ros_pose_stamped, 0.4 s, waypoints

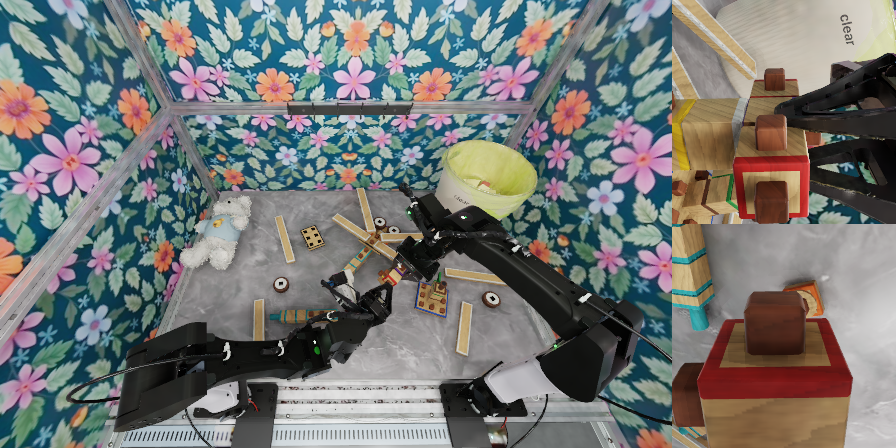R 268 -107 200, 6 37 -93, -65 -69 -32, 31. L 211 -56 206, 76 -62 -17, -10 -37 92, 50. Camera -46 62 799, 62 0 -78, 0 -100 0
right_pose: {position: {x: 0.2679, y: -0.1073, z: 0.2002}, orientation: {x: -0.920, y: 0.344, z: 0.038, w: 0.186}}
right_gripper: {position: 0.0312}
left_pose: {position: {x: 0.2106, y: -0.0558, z: 0.2061}, orientation: {x: 0.737, y: 0.199, z: 0.376, w: 0.525}}
left_gripper: {position: 0.0497}

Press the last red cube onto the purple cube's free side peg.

right_pose: {position: {x: 0.2681, y: -0.1074, z: 0.2002}, orientation: {x: -0.920, y: 0.344, z: 0.038, w: 0.187}}
right_gripper: {position: 0.0267}
left_pose: {position: {x: 0.2215, y: -0.0669, z: 0.2009}, orientation: {x: 0.734, y: 0.202, z: 0.379, w: 0.526}}
left_gripper: {position: 0.0495}
